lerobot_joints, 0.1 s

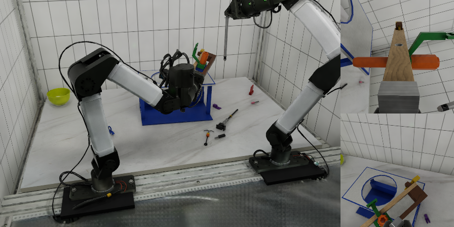R joints 36 66 107 -63 14 9, 253 -174 474, 87 33 -37, 33 -94 -6, 11. L joints -75 83 42 41 -46 -75, 218 -57 264, 87 -50 0, -13 -23 97, 24. Camera -759 259 685, 85 -19 -49, -22 -98 0
{"right_j1.pos": 36.2, "right_j2.pos": 66.2, "right_j3.pos": 106.9, "right_j4.pos": -62.7, "right_j5.pos": 14.4, "right_j6.pos": 9.2, "right_grip.pos": 12, "left_j1.pos": -74.9, "left_j2.pos": 83.2, "left_j3.pos": 42.0, "left_j4.pos": 41.4, "left_j5.pos": -45.7, "left_j6.pos": -74.6, "left_grip.pos": 26}

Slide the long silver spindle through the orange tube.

{"right_j1.pos": 40.0, "right_j2.pos": 63.2, "right_j3.pos": 101.4, "right_j4.pos": -47.4, "right_j5.pos": 22.1, "right_j6.pos": 12.8, "right_grip.pos": 0, "left_j1.pos": -74.9, "left_j2.pos": 83.2, "left_j3.pos": 42.0, "left_j4.pos": 41.4, "left_j5.pos": -45.7, "left_j6.pos": -74.6, "left_grip.pos": 0}
